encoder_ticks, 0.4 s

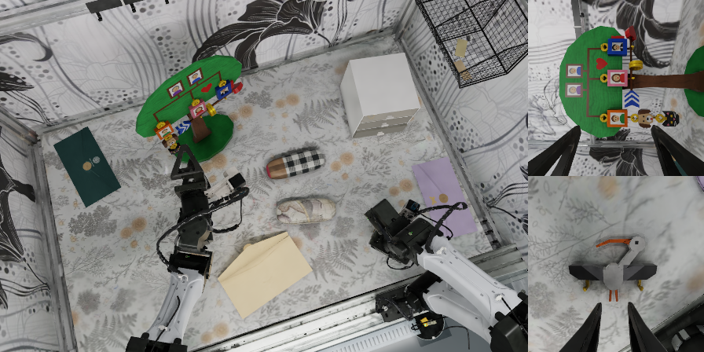R joints 19 63 31 -56 7 67, 145 -277 35, 7 -11 -99, -76 -66 2, 35. L joints -27 93 46 47 -19 89, 451 137 247, 99 -14 1, 1 1 -100, 91. Camera 116 69 1112, 27 -9 -96, -31 -95 0
2261,2769,2404,1409,2132,2813,35,1738,3110,2576,2579,1835,3057,91

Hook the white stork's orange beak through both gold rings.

2254,2792,2380,1457,2131,2805,34,1738,3110,2576,2579,1835,3057,92
